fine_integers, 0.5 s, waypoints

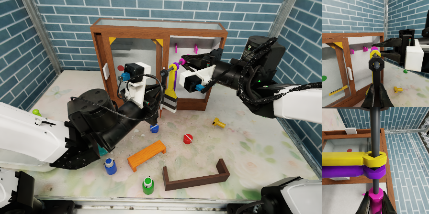R 323 -86 300, 58 81 -1, 3 -1 100, 18. L 233 -16 265, 77 -62 14, -63 -78 0, 10. Camera -118 -12 522, 74 -2 -68, 1 -100 3
32270,-8614,29999,6397,18763,18824,1761,23332,-1599,26520,16835,-5941,19398,987

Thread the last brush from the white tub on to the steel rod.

32299,-8608,29942,6408,18755,18816,376,24786,-2678,26707,16733,-5983,19404,446
